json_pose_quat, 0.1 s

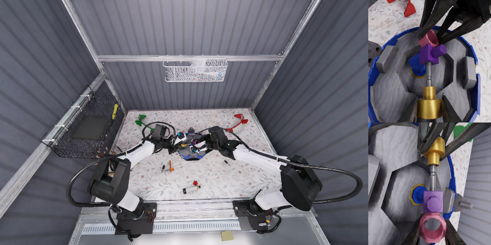R 335 -36 122, 51 56 -65, 67 22 71, 31. L 317 64 111, 16 -80 -57, -98 -20 0, 28. Camera -59 56 792, 64 -1 -77, -2 -100 -1
{"right": {"position": [0.335, -0.036, 0.122], "rotation": [0.080, 0.471, 0.778, 0.408], "gripper": 0.031}, "left": {"position": [0.317, 0.064, 0.111], "rotation": [0.294, 0.687, -0.559, 0.359], "gripper": 0.028}}

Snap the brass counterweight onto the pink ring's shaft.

{"right": {"gripper": 0.017}, "left": {"position": [0.319, 0.051, 0.117], "rotation": [0.297, 0.679, -0.562, 0.368], "gripper": 0.015}}
